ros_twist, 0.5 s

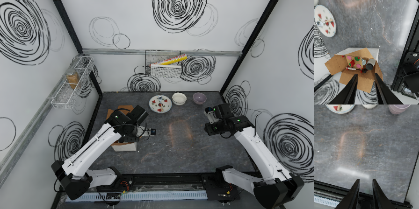R 236 -240 210, 41 10 -91, 26 -97 1, 29. L 192 182 242, 34 -2 -94, -94 3 -34, 38. Camera -138 82 884, 64 -3 -77, -2 -100 2

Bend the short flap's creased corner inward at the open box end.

right_twist: {linear: {x: 0.000, y: 0.000, z: 0.000}, angular: {x: 0.00, y: 0.00, z: 0.00}}
right_gripper: {position: 0.030}
left_twist: {linear: {x: -0.055, y: 0.068, z: 0.015}, angular: {x: -0.49, y: -0.23, z: 1.06}}
left_gripper: {position: 0.055}
